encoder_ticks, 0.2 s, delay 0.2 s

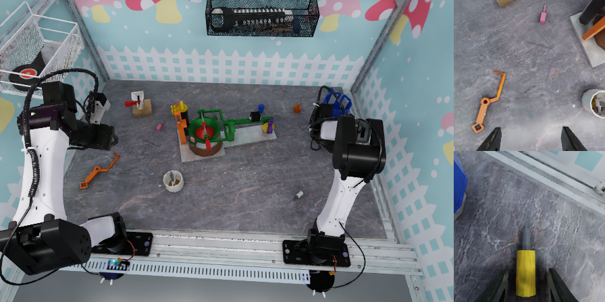R joints -5 114 63 -8 34 43, 426 -435 16, 37 -60 -71, -84 -54 2, 37. L joints 16 61 70 -71 12 21, 237 336 228, 48 -7 -87, -14 -99 1, 53. Camera -198 -32 845, 56 2 -83, 5 -100 1
1994,3347,2762,1955,2436,2534,37,2231,2745,2845,1236,2185,2286,53

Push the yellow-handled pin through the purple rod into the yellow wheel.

1994,3347,2759,1963,2433,2535,0,2231,2745,2845,1236,2185,2286,54
